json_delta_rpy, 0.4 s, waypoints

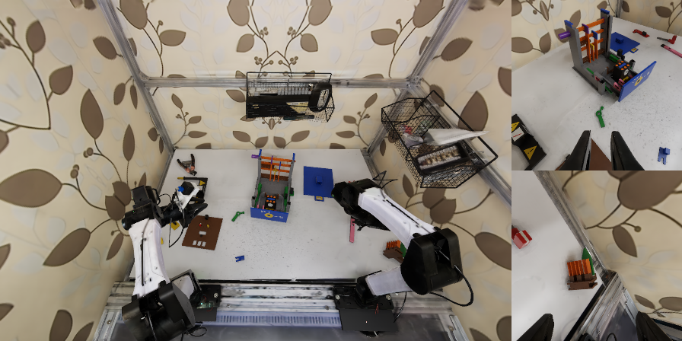R 207 -376 180, -1 -79 -61, -48 -54 70, 69. L 247 265 242, 57 -70 -43, -78 -63 0, 20. Camera -127 70 889, 63 1 -78, 1 -100 -1

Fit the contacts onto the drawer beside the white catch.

{"right": {"position": {"x": 3.3, "y": -9.1, "z": -54.5}, "rotation": {"roll": -7.1, "pitch": 12.3, "yaw": -0.8}, "grip": 0.75}, "left": {"position": {"x": 0.1, "y": 0.0, "z": 0.1}, "grip": 0.22}}
